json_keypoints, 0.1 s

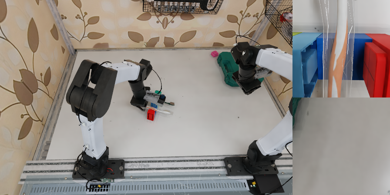R 319 -347 123, 12 -41 -90, -96 -28 0, 58. L 277 121 46, -7 -19 -98, -95 31 0, 37. Camera -175 122 748, 58 -1 -81, -2 -100 0
{"right": {"points": [304.6, -298.2, 231.3, 356.5, -336.6, 122.8, 281.2, -358.3, 122.8]}, "left": {"points": [284.8, 144.4, 163.6, 249.6, 129.9, 46.3, 303.9, 112.1, 46.1]}}

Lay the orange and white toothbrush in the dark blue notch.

{"right": {"points": [304.7, -298.1, 231.3, 356.7, -336.5, 122.8, 280.9, -358.4, 122.9]}, "left": {"points": [284.8, 147.4, 192.9, 249.2, 133.0, 75.5, 304.4, 115.0, 75.4]}}
